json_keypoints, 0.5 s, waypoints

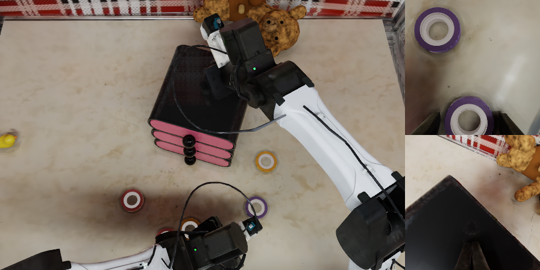R 479 -31 197, 59 33 -74, 49 -87 0, 0. L 137 -53 17, 23 -43 -87, -89 -46 0, 63. Camera 52 12 885, 37 -2 -93, -2 -100 1
{"right": {"points": [408.2, -70.9, 285.4, 473.7, -22.4, 196.7, 483.5, -39.8, 196.7]}, "left": {"points": [110.3, -0.9, 121.9, 100.4, -71.8, 16.9, 174.5, -33.4, 17.2]}}

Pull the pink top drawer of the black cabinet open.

{"right": {"points": [404.6, -72.7, 274.2, 466.6, -26.1, 182.1, 476.4, -43.5, 182.1]}, "left": {"points": [145.9, 55.3, 209.3, 197.0, -35.6, 138.8, 245.3, 23.8, 138.8]}}
